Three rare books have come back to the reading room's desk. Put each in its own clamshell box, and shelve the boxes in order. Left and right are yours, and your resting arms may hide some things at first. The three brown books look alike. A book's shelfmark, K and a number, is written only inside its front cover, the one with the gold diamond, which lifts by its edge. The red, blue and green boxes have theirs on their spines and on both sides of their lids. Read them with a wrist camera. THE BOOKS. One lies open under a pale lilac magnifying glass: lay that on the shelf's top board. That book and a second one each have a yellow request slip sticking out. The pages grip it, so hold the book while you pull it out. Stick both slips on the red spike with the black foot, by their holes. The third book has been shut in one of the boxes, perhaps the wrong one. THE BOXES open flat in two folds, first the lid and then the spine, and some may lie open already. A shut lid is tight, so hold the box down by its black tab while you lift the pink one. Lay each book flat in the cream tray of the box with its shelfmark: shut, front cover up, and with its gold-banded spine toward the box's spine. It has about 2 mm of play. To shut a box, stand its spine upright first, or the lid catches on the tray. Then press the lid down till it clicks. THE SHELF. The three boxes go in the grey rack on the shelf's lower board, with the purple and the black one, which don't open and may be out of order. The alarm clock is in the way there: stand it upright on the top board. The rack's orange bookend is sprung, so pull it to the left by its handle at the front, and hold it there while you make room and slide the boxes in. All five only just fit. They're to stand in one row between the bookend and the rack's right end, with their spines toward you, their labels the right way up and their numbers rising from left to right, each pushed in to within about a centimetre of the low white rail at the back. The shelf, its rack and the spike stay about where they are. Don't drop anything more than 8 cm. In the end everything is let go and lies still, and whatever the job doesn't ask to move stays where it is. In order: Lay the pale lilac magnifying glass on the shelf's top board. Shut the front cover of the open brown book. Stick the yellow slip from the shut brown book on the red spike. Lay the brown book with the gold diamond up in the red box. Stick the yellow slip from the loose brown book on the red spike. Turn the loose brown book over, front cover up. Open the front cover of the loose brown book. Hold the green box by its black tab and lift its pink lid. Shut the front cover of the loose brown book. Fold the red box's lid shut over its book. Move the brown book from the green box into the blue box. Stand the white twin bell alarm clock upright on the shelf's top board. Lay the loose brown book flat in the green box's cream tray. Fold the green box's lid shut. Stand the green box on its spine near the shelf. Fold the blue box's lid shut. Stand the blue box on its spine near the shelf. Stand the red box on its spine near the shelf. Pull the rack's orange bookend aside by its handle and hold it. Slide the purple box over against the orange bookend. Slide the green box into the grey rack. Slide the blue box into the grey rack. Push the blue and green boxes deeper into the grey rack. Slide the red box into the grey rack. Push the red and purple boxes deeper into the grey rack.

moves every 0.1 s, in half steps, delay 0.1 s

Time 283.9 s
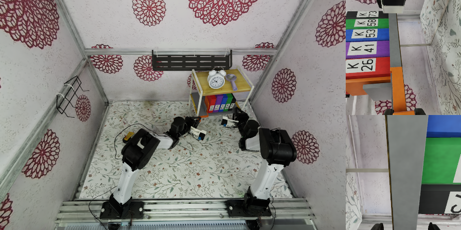C550 R602680405492496600499400495046 L542679388577509564490599497018

R496504510498500502460
R496502510500500502475
R497500508500500500485
R497500508500500500485
R497500508500500500485
R497500508
R497500508
R503500507500502500490
R507502505500504500490 L500502498
R514504500500506500490 L501502496
R521504495498510500490 L503502494500506500490
R528506489498512502490 L506502491500508500490
R534508481498514502490 L510502488500508500490
R533508473498516502490 L513502484500510500490
R536508468498518502490 L516502480500512500490
R539508462498518502490 L517502481500512500490
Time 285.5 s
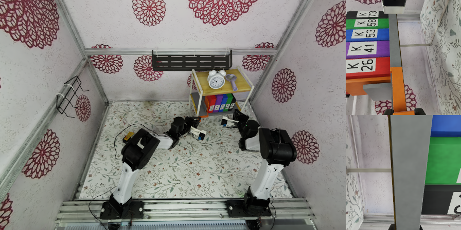C550 R603680404492496600499400496017 L542679388577509563490599497018

R541508460498518502490 L519502481500512500490
R543508461498518502490 L519502481500512500490
R545508461496518501490 L519502481500512500490
R545508463496518501490 L517502483500512500490
R546508465496518501490 L519502483500510500490
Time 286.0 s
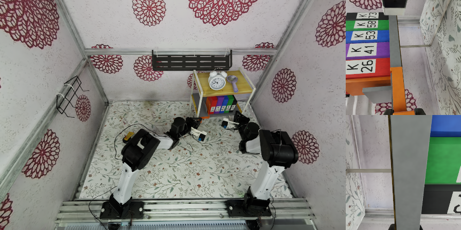C550 R603680400495496600499400496017 L543679386579509560490600497018

R543508471498516500490 L519502485500510500490
R543508473498516500490 L516502487500508500490
R541508474498516500490 L516502487500508500490
R541508474498516500490 L516502489500508500490
R541508476498516500490 L516502489500508500490
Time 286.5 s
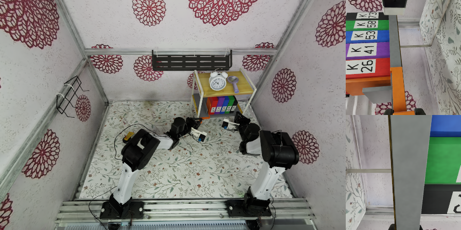C550 R604680399496496600499400496017 L544679386580509560490600497018

R541508476498516500490 L516502489500508500490
R541508476498516500490 L516502489500508500490
R541508476498516500490 L516502489500506500490
R541508476498516502490 L514502490500506500490
R541508476498516500490 L514502490500506500490
R541508476498516500490 L514502490500506500490
R540508478496516499490 L514502490500506500490
R542508477496516499490 L514502490500506500490
R544508477496516499490 L516502491502506500490
R547508473498516500490 L518502489500506500490
R549508472498516502490 L520502487502508500490
R552506470498518500490 L522502488502508500490
R554506471496518501490 L522502488502508500490
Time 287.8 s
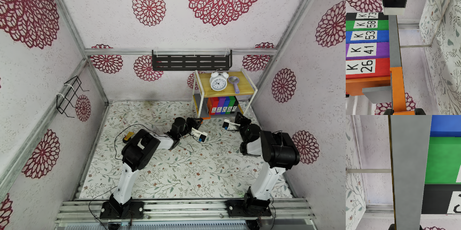C550 R605680398497496600499400496017 L545679385580510559490599497018

R554506471496518501490 L522502488502508500490
R553506473496518501490 L522502488502508498490
R551506472498518500490 L520502489502508498490
R551504474498518500490 L518502489502508498490
R549504476498516500490 L518502489502506498490
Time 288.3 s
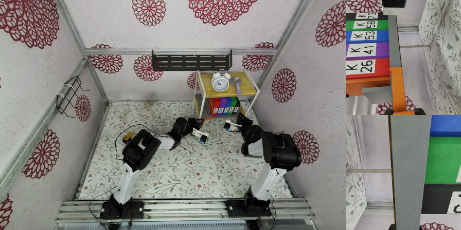C550 R607680396498496600499400496017 L546679384581510558490599497018

R549504476498516500490 L516502491502506498490
R546504477498516500490 L514502490502506498490
R544504479498516502490 L514502492502506498490
R544504479498516500490 L512502492502506498490
R544504479498516500490 L512502492502506498490
R544504479498516500490 L512502492502506498490
R544504479498516500490 L512502492
R544504479498516500490 L512502492502506498490
R544504479498516500490 L512502492
R544504479498516500490 L512502492
R544504479498516500490 L512502492
R531504485498512500490 L505502497500502500490
R518502491498508500490 L500504502500500500490
R507502495500504500490 L500504502
R496502499500500500490
R496502499500500500533 L500504502500500500527
